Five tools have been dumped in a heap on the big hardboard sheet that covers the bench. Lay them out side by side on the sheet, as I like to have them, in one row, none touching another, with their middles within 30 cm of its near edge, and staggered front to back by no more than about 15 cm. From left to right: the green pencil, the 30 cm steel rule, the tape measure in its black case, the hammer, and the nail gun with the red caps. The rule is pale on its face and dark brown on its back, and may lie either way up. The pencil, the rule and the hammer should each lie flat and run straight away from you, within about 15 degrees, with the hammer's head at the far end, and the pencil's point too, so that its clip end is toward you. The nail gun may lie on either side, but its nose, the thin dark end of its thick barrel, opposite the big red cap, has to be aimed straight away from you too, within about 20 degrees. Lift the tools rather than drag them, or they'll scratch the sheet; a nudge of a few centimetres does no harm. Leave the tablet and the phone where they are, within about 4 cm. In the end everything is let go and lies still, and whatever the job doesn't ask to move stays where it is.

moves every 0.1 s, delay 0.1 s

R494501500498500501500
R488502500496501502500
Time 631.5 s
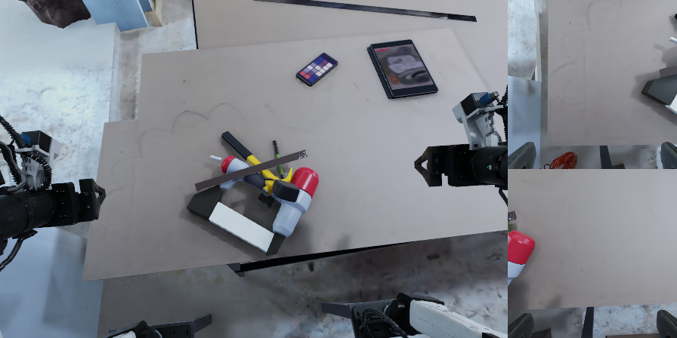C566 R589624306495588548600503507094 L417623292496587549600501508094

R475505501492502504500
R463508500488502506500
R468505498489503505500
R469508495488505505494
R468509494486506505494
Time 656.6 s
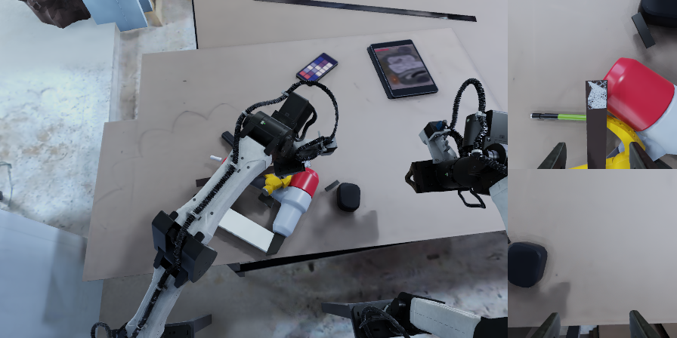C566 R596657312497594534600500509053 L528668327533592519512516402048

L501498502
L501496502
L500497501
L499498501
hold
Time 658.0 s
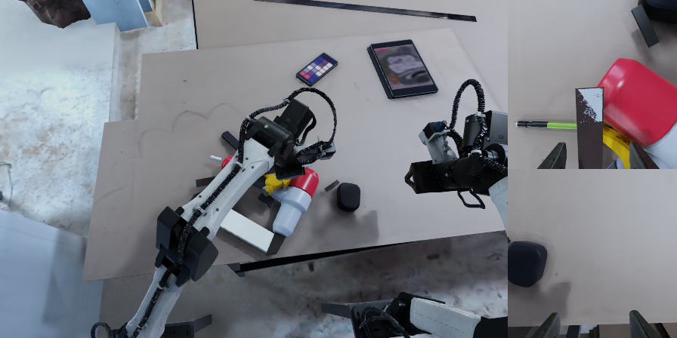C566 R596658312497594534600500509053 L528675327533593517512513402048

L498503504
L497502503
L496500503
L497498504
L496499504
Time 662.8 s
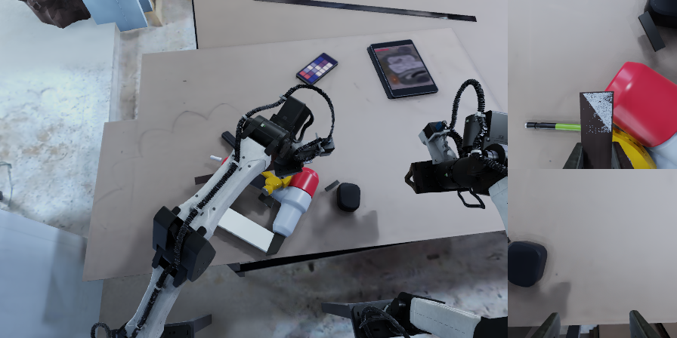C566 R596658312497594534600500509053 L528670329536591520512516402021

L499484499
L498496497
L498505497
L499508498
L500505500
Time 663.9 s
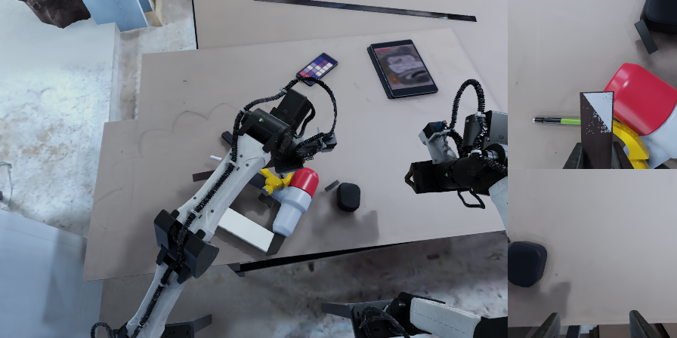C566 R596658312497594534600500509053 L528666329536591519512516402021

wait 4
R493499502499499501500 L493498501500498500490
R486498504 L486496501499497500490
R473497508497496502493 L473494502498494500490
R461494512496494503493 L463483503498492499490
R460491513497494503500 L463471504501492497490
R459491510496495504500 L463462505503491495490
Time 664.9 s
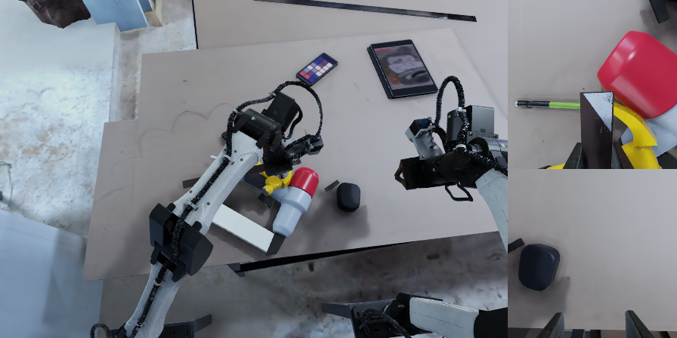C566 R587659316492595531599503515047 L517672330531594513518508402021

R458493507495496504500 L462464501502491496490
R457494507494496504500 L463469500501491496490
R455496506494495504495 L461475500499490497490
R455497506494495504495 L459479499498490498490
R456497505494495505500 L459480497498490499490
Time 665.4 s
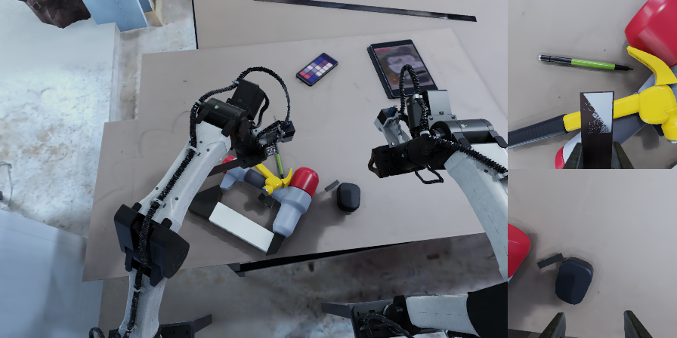C566 R572659322487596527597507523043 L501667333531594515530506405021

R454498506493495505500 L458481494497490499490
R453499505493494506500 L457481492497490499490
R452499504493494507500 L458481491496490499490
R451499503493493507500 L457482490496490500490
R451499503493493507500 L456483490496490500490
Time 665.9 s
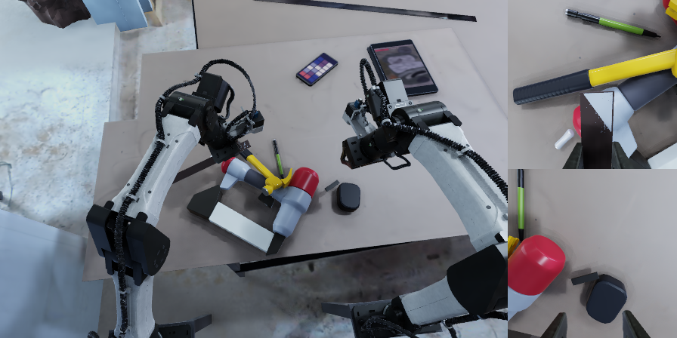C566 R554661329481596520594512531043 L482666336528595515544501410021

R452499503493493507500 L458484488496490500490
R451501502493493508500 L457485488496490500490
R451501501493493508500 L457486488496491500490
R451501500493493508500 L459486488496491500490
R450502500493493508500 L459487488496491501490
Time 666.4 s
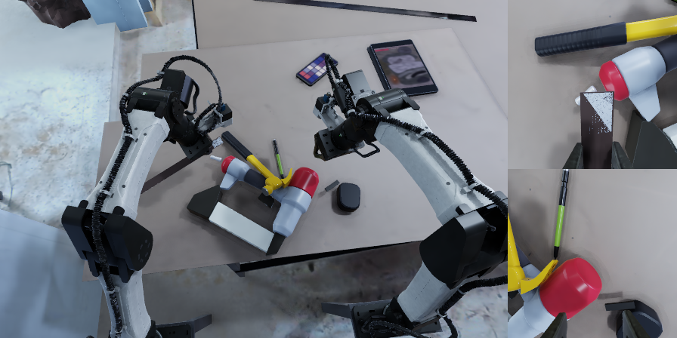C566 R537663334473595515590519538043 L464666338525596514557497418021

R450503500492493508500 L459488488496492501490
R452504500492493507500 L461488489496492501490
R451505500493493507500 L459489490496492501490
R451506498493492507500 L459491492497492501490
R452506497493492507500 L460495493496493502490
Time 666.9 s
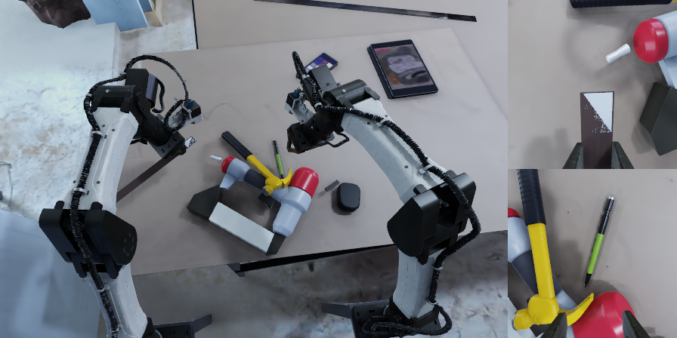C566 R522667340466593511586526544043 L448664338523596513567494426021

R456506496493493507500 L465500492495493502490
R463506493493494507500 L471503493495495502490
R469505491493495506500 L477507492494496502490
R473503490493495505500 L481507492494497502490
R475501491494495504500 L483506493495497502490
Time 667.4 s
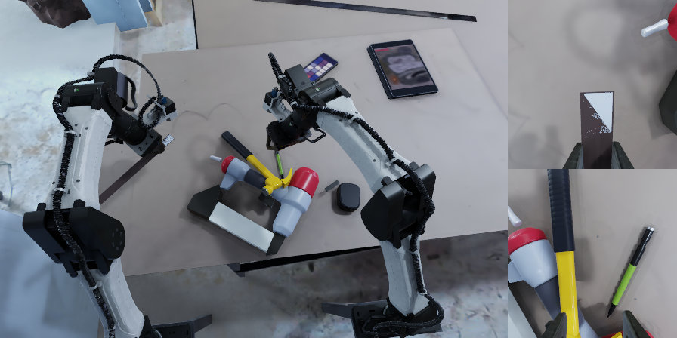C566 R510670343460591508582532548043 L436665338522597513573492432021

R478501489494496504500 L486503493496498502490
R481501486494496503500 L488503493496499502490
R483502486494496503500 L489503493496499503490
R483501488494496503500 L489504493496499503490
R482502488494496503500 L489504492496499503490
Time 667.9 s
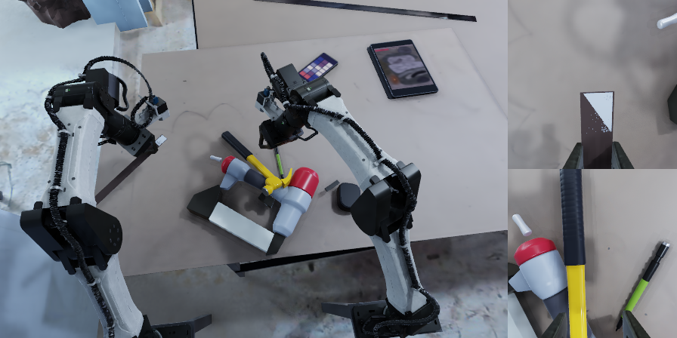C566 R506671345458590507580534550043 L432666339522597512575492434021

R483502487494496503500 L489504492496499503490
R486501484494497502500 L491503492496499503490
R488500484494497502500 L494503493496500503490
R490498485495497502500 L496502493496500503490
R491498486495497502500 L496502492496500503490
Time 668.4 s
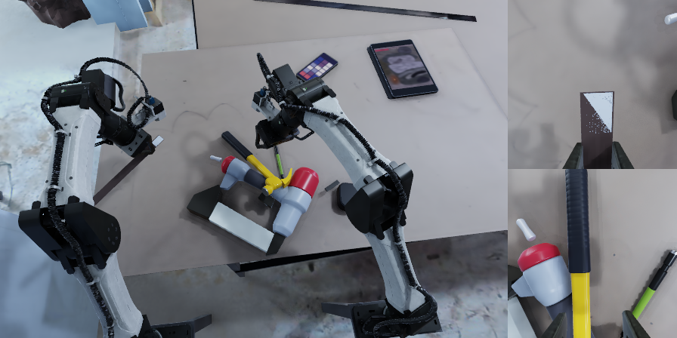C566 R504672345457590506579535550043 L430666339522597512576491436021

R491499486495498502500 L496502492496500503490
R491499486495498501500 L496502492496500503490
R492499487495498501500 L497502493497500502490
R494499491497498501500 L497501495
R498500495 L498501497
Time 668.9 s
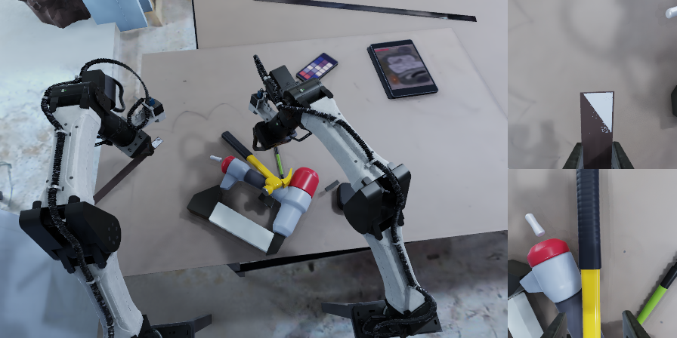C566 R501672342455589502577538551043 L429667337520597510576491436021

R501501499 L499501498
R502501500
R502501501
R501501501
R501501501
R501501501
R501501501
R501501501
R502501501
R502501501
R501502500
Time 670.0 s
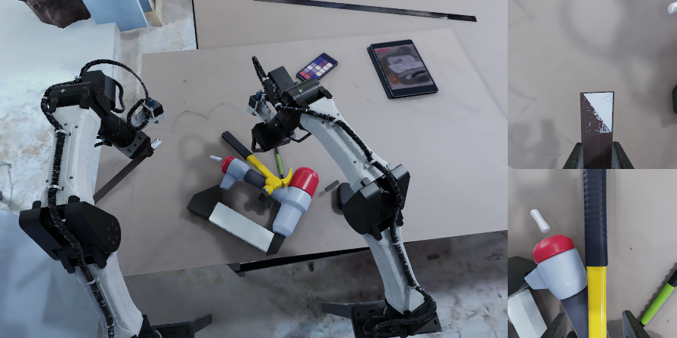C566 R501672341455589500577538551043 L429667337520598509576491436021

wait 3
R500498501
R500498501
R498501503
R495504505502501501500
R488511511503502502505
R481519517504503502505
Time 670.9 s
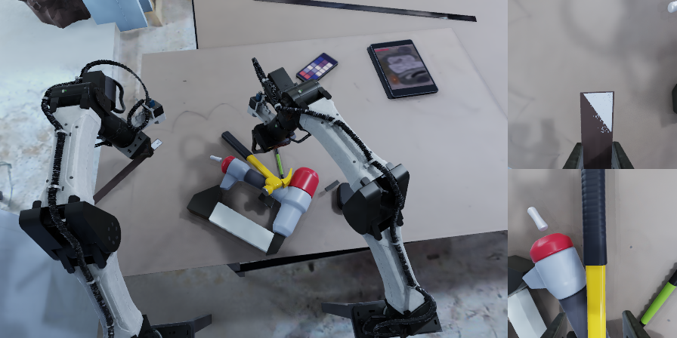C566 R501674342455589500578539549045 L429667337520598509576490436021

R475523521506503503508
R471524522507502504505
R473516520508502504500
R477509517509501504500
R481505515509501504500
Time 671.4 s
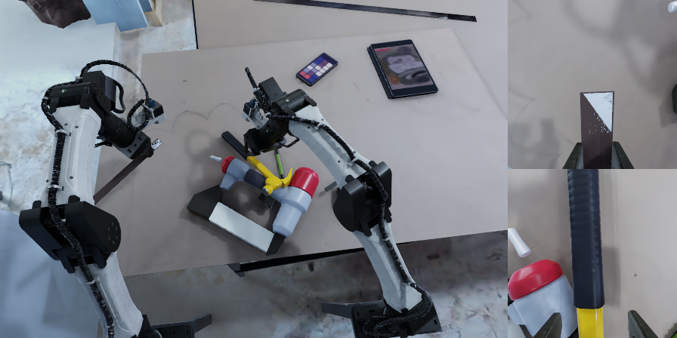C566 R495684345454589501578540548051 L429667337520598509576490436021

R485503512508501503500
R488506508506501501500
R489504507506500501500
R490503506506500501500
R491505504505500500500
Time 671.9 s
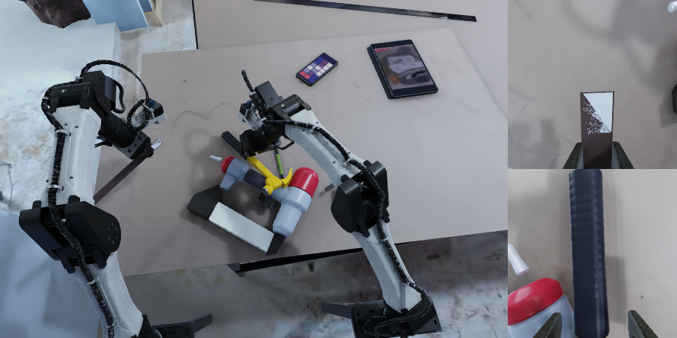C566 R492688346453588503578540548051 L429667337520598509576490436021

R491503504505500500500
R490499506506500501500
R491500505506500501500
R492500505505500501500
R493496505506500501500
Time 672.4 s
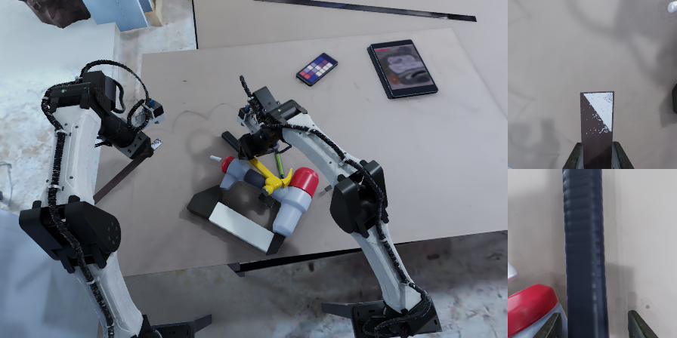C566 R492692345453588503578540547051 L429667337520598509576490436021

R492491507507500501500
R493491506506500501500
R493488506506500501500
R493488506506500501500
R493488506506499502500
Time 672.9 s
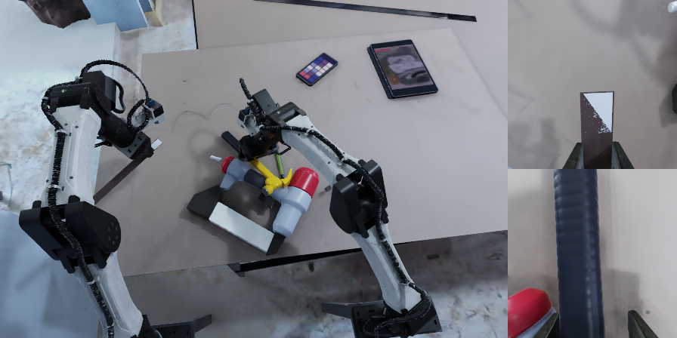C566 R491692346453588505579539548051 L429667337520598509576490436021

R494488505505499502500
R496489503503500502500
R498490502
R499490501
R499491501
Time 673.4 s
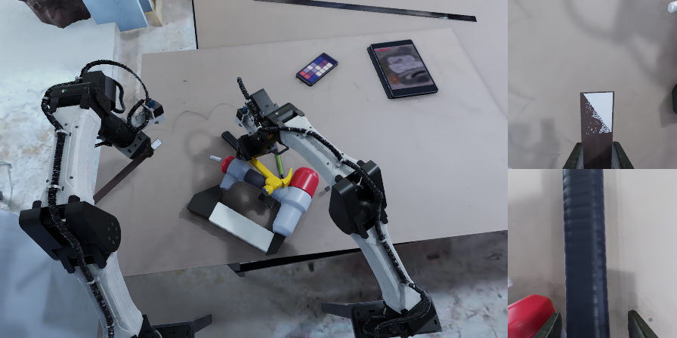C566 R490691347452588507578538549051 L429667337520598509576490436021

R500494501
R501498501
hold
hold
hold
R501501500500500500460
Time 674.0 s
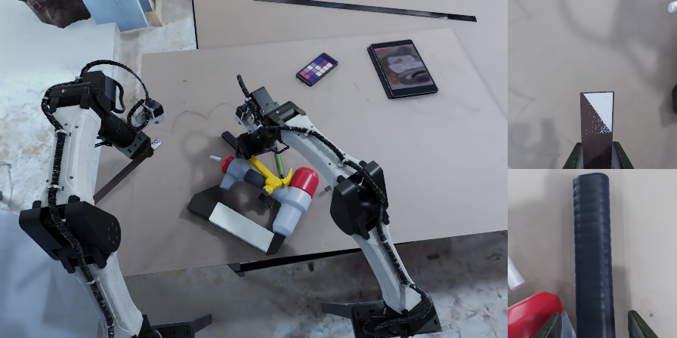C566 R490689347452587508578538550051 L429667337520598509576490436021

R501501500500500500460
R501501500500500500468
R500501500500500500472
R500501500500500500472
R500501500500500500472
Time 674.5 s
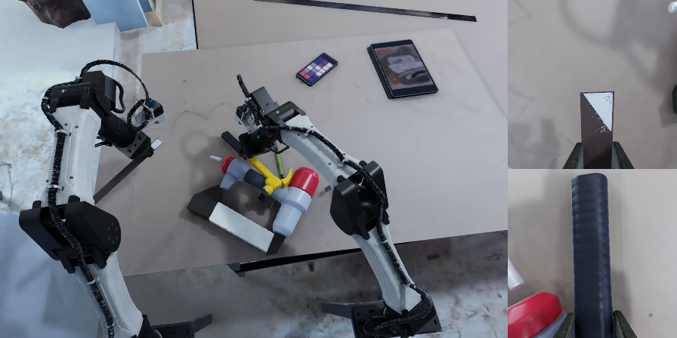C566 R490689347452587508578538550029 L429667337520598509576491436021

R500496500
R500492500
R500479500502500502490
R500466500503500503490
R500453500504501503490
R500441500505501504490
R499438501505501505490
R498438502506500506490
R498449501505500506490
R499460499503500505490
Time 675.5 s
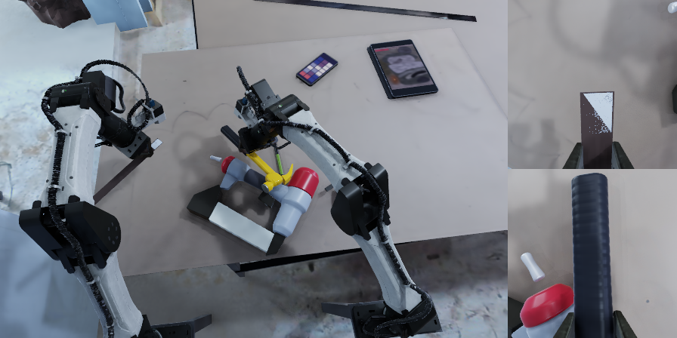C566 R490680348451587511578537550029 L429667337520598509576490436021

R499468498502500504490
R499470499502500504490
R498469500503500504490
R498469501503500505490
R497472502503500505490
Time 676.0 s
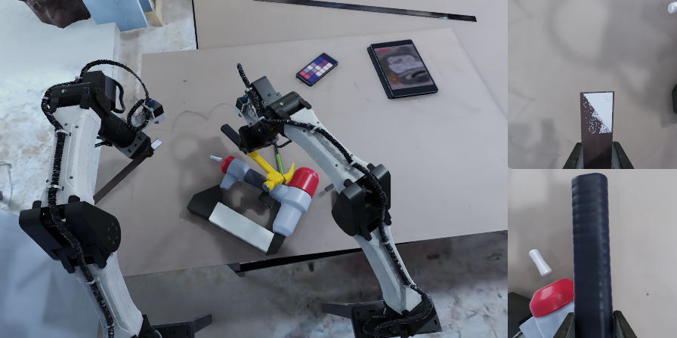C566 R490677347451586511578538550029 L429667337520598509576490436021

R498478500502500504490
R497486499501500503490
R498495498
R499502499
R499505499
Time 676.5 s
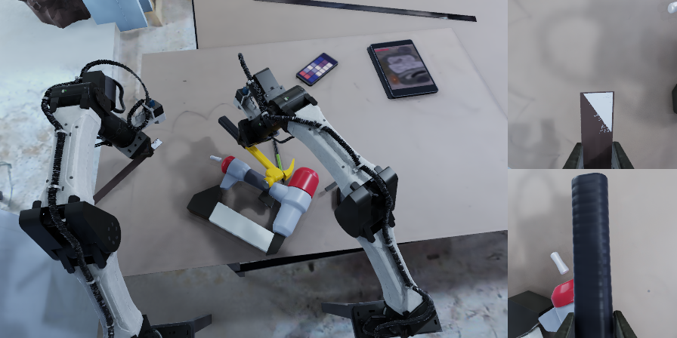C566 R490671347448585513577539551029 L429667337520598509576490436021

R499505500
R499505500
R500505501
R499505500
R500505500
R500505501
R500505501
R500505500
R506504500500498499490
R513502500501496499490
R526499499502492499490
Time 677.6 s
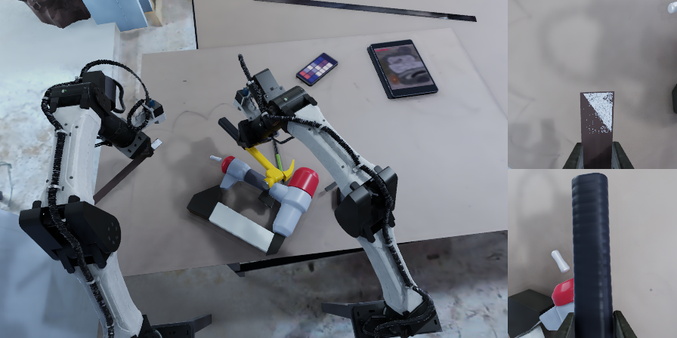C566 R490673346449585511577539551029 L429667337520598509576490436021

R539491501504489500490
R539481505507489502490
R541477507509487503490
R540480503509485502490
R537487498507484502490
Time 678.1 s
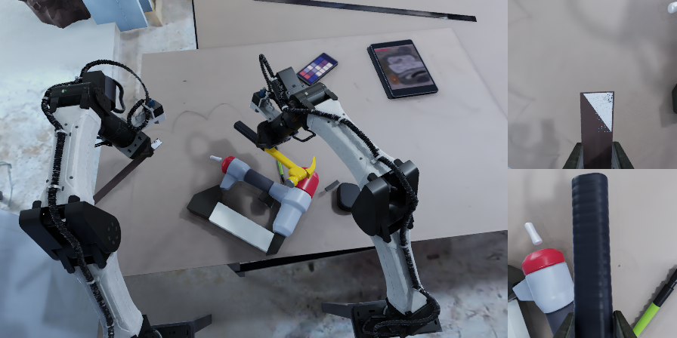C566 R507672347449585507570537561029 L429667337520598509576490436021

R540494495506483501490
R544497493504483500490
R543498492504483500490
R545497490503483500490
R545498487502482500490
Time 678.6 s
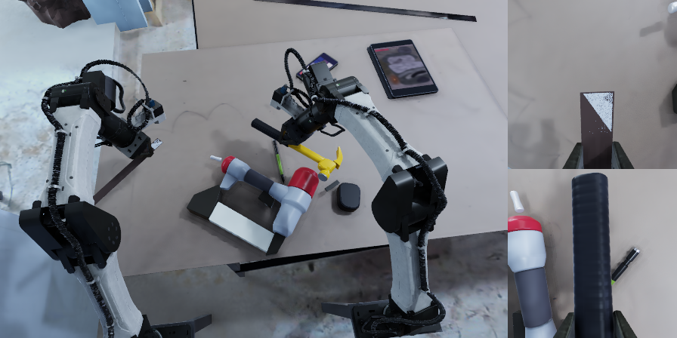C566 R523672349447585505560533573029 L429667337520598509576490436021

R543498484501482500490
R544499483501482501490
R545500480500482501490
R542500480499483501490
R543500480499483501490
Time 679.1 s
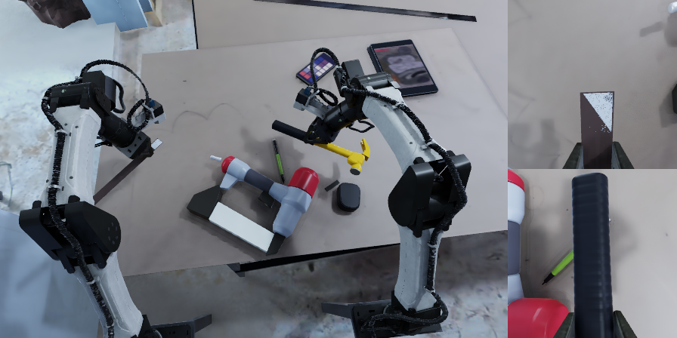C566 R539673349446584503548528583029 L429667337520598509576490436021

R543502479498482501490
R540503478498482502490
R541505479498482502490
R542508481498482502490
R539509481497483503490
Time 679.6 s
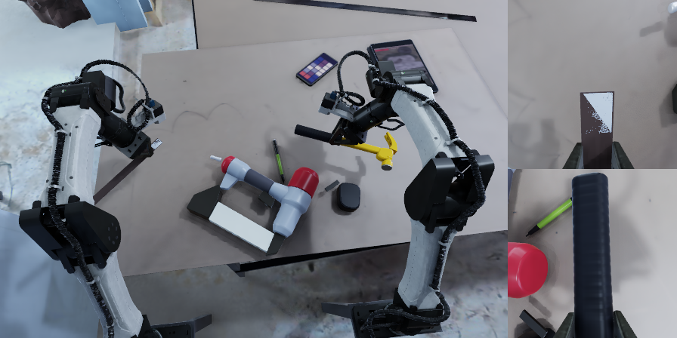C566 R558672348446584501532519593029 L429667337520598509576490436021

R540516481495484503490
R540524479494483503490
R537527477493484503490
R533529476492485503490
R527527476492486503490
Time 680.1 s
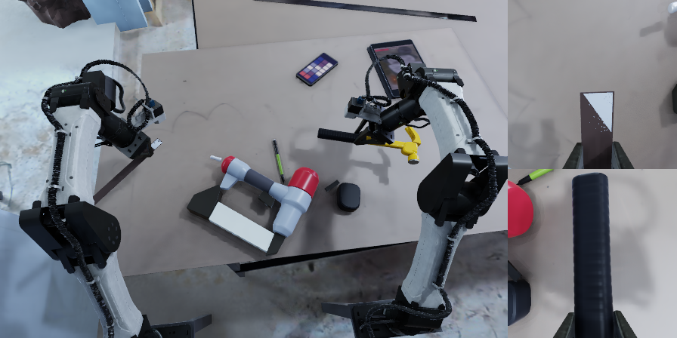C566 R573676348446584500519513597029 L429667337520598509576490436021

R521526477491487503490
R517524476490489503490
R511524475488491502490
R507524474486493502490
R504524474485495502490
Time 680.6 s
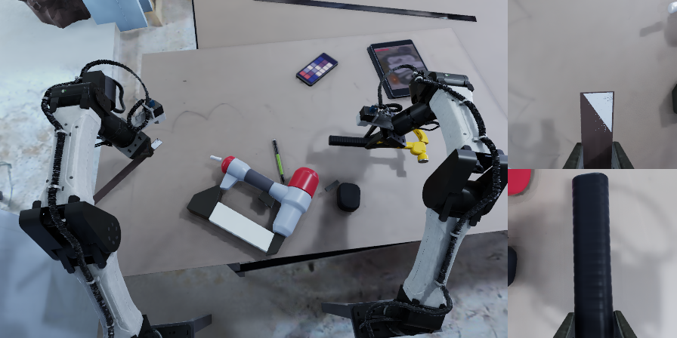C566 R580680348445584498510509599029 L429667337520598509576490436021

R503525473484496502490
R504524473484496501490
R504523473484497501490
R504525472483497501490
R503526472482497501490
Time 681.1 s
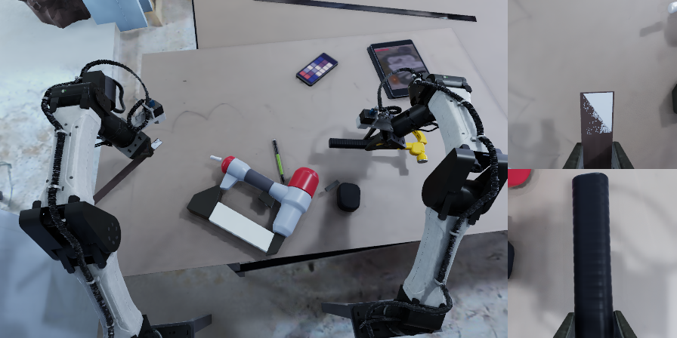C566 R580682348445583496507509599029 L429667337520598509576490436021

R503526472482497501490
R503523472482498501490
R503519473483498501490
R503516473484498501490
R503515473484498501490
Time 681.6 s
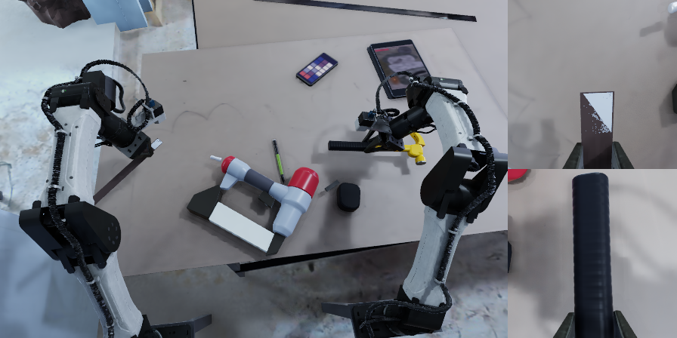C566 R580685347445583495506511599029 L429667337520598509576490436021

R503515473484498501490
R502513475485498501490
R501506478487499500490
R498498482491499501490
R497493487494500501490
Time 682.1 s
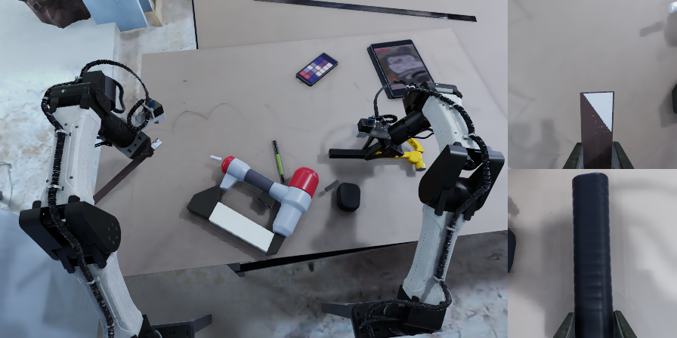C566 R582690343445582486505520598029 L429667337520598509576490436021

R497493490495500501490
R497493491496500501490
R497493492496500501490
R497493492496500501490
R498493492496500501490
R497494491496500501490
R497495491496500501490
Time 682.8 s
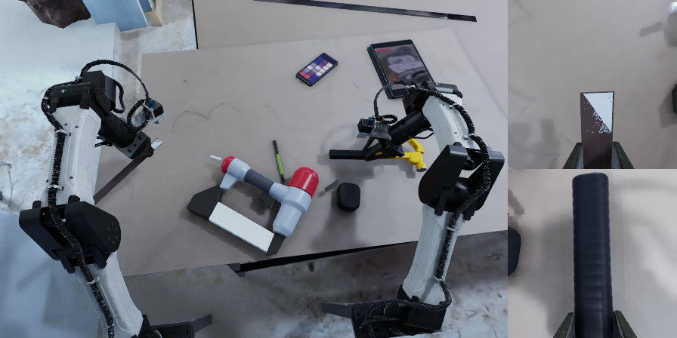C566 R582690343445582486505520598029 L429667337520598509576490436021

R497495490495500501490
R497495490495500501490
R497495490495500501490
R497495490495500501490
R498497490495500501490
R498499489495500501490
R498504488495500501490
R497510487495500501490
R498511488496500501490
R499508494
R500503500
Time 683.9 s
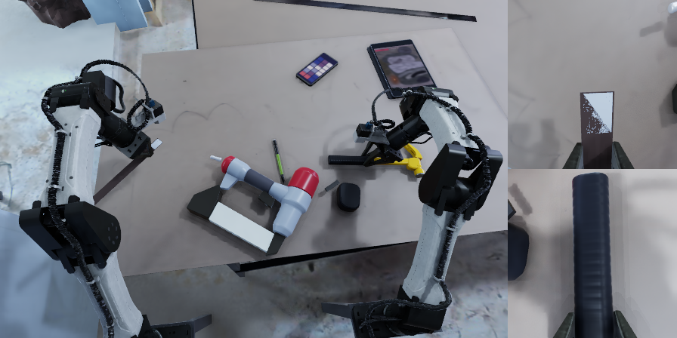C566 R581693339444580480504527596029 L429667337520598509576490436021

R500500504504500499490
R501500504504500499524
R501500505504500499524
R501500505504500499521
R501506506504500499500
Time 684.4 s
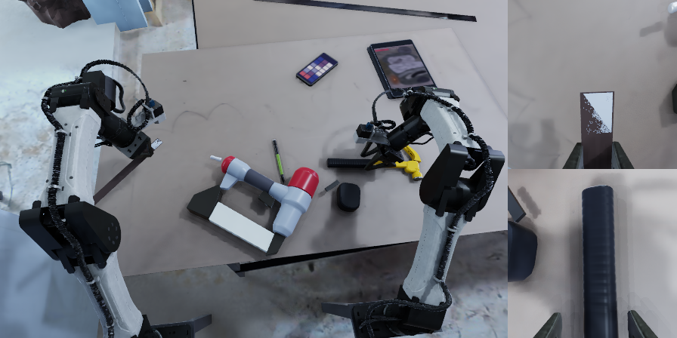C566 R581690338444581480504527596051 L429667337520598509576490436021

R501514507
R502515508
R502507513505501499500
R502500514506501499500
R505486515506504496500
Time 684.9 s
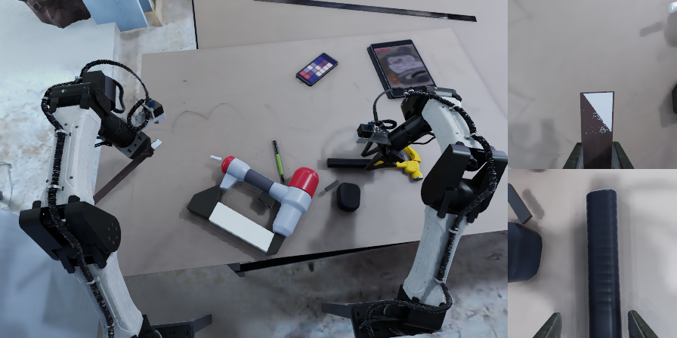C566 R581690338444581480505527596051 L429667337520598509576490436021

R507473517507507492500
R511470516506511486500
R515470513505513480500
R519477510503515476500
R519487509502515475500
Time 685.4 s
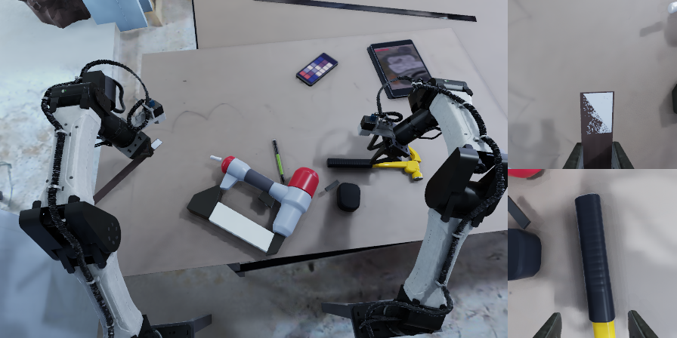C566 R584681340453587489520523595051 L429667337520598509576490436021

R518497507501516474505
R519501507501517474505
R520500509503517474500
R521498512505516476500
R519497513506514479500
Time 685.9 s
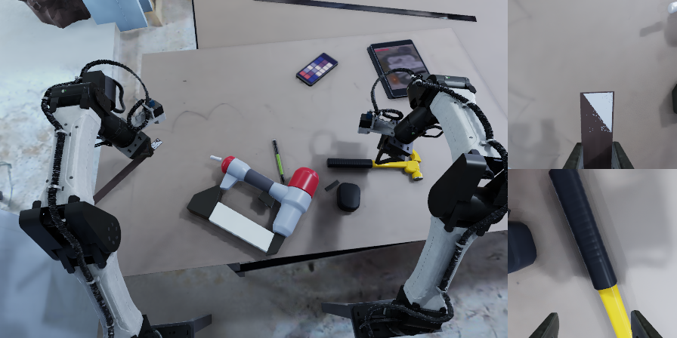C566 R587680338474596490542520589055 L429667337520598509576490436021

R518497513506513480500
R518497512507513480500
R515496512507511482500
R514495513508509484500
R513494515509507486500
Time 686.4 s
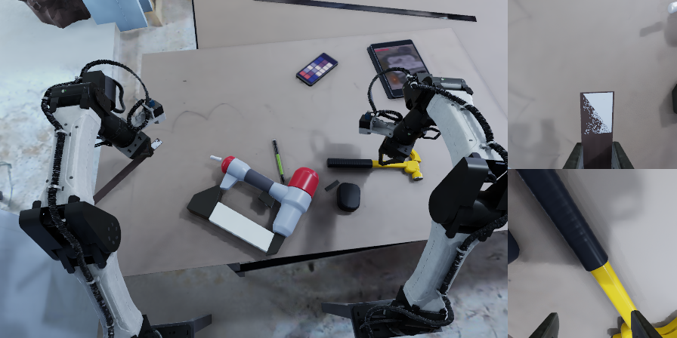C566 R591681338490599492556512582055 L429667337520598509576490436021

R511495514507517488500
R509496514506528490500
R507495515506545491500
R506495515506557492500
R505495515506566492500
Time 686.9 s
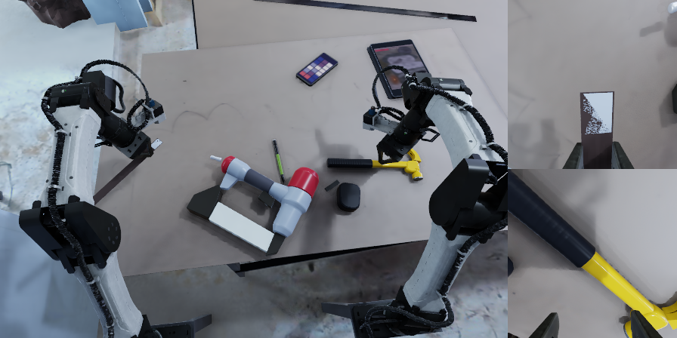C566 R592681338494600493582509556055 L429667337520598509576490436021

R505495515505571492500
R505495514505573492500
R505495514505574492500
R505495514505574492500
R505495514505575492500
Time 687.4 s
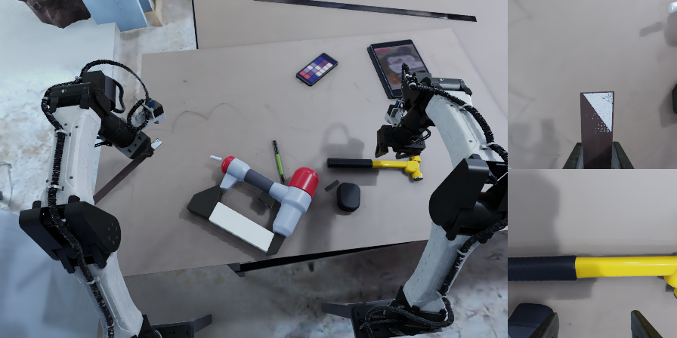C566 R592681339495600494596503474055 L429667337520598509576490436021

R505495514505575492500
R505495514505575492500
R505495514505575492500
R505495514505575492500
R505495514505564493500
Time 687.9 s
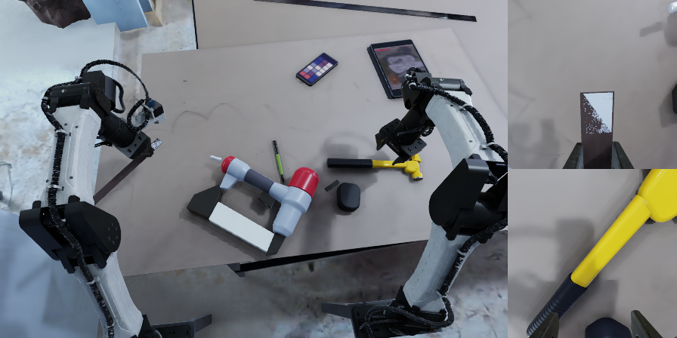C566 R593681339496600493532495405055 L429667337520598509576490436021

R505495514506553493500
R505495514506534493500
R505495514506520494500
R505495514507510494500
R505495514507505494500
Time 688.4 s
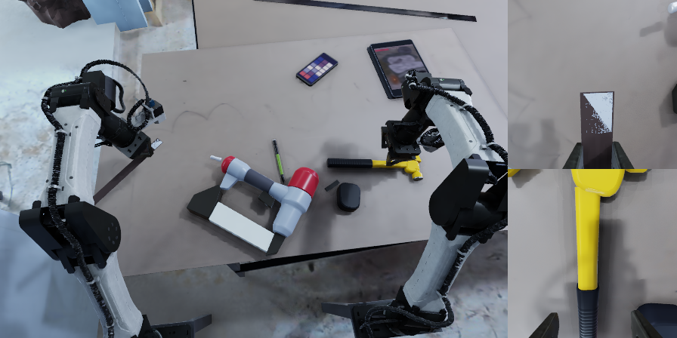C566 R594681339496600493497493400055 L429667337520598509576490436021

R505495514507502494500
R505495513507501494500
R505495511506500495500
R505496508504500496500
R504498504502500497500
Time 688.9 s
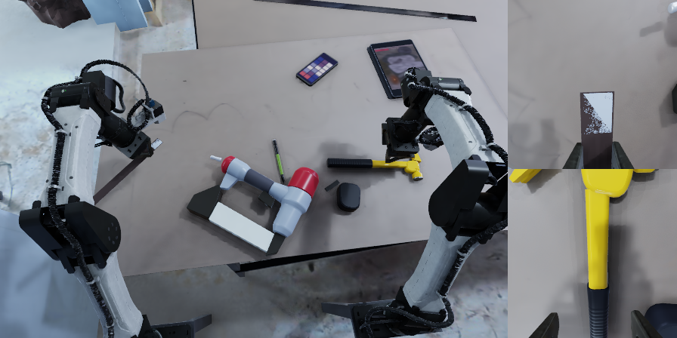C566 R595680342500600498494498400055 L429667337520598509576490436021

R503500502
hold
hold
hold
hold
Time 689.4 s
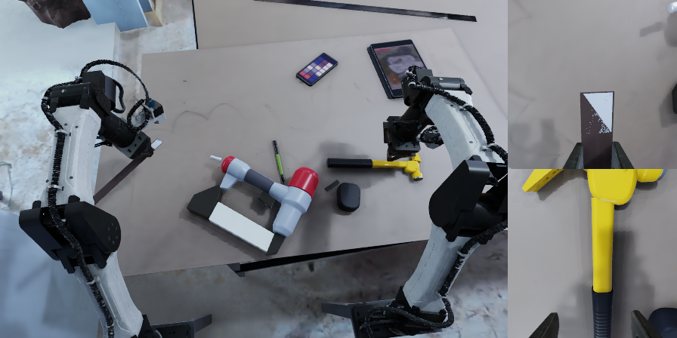C566 R595680343501600499494499400055 L429667337520598509576490436021

R498505499
R498510498
R496521496
R496527493
R496527495
R497517499
R498513502
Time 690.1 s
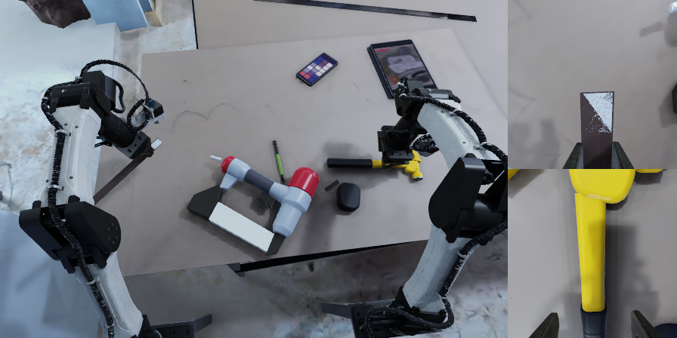C566 R594689340501600497495497400055 L429667337520598509576490436021

R499511502
R499512500
R499512499
R499510499
R499510498
